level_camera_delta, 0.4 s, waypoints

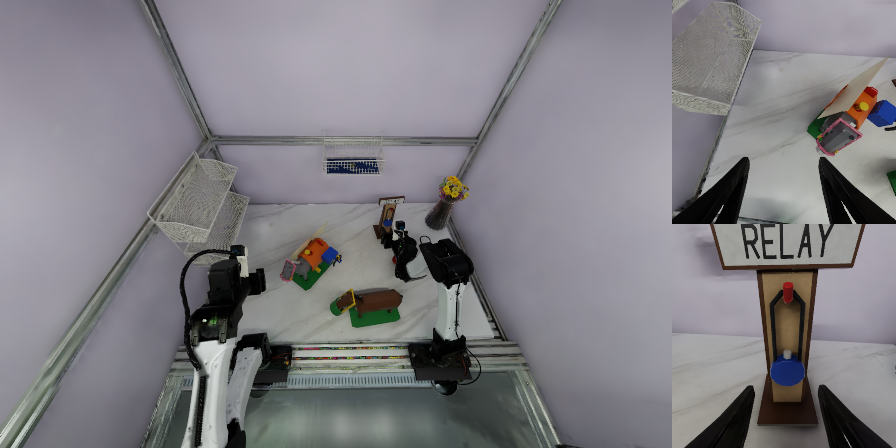R 259 797 629, -15 9 98, 99 1 15, 63. L -267 643 324, -9 64 77, 99 0 12, 71. Camera 892, 1 77 63, 100 -1 0

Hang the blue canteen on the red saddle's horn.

R498504535502500501501 L500500500500500500501
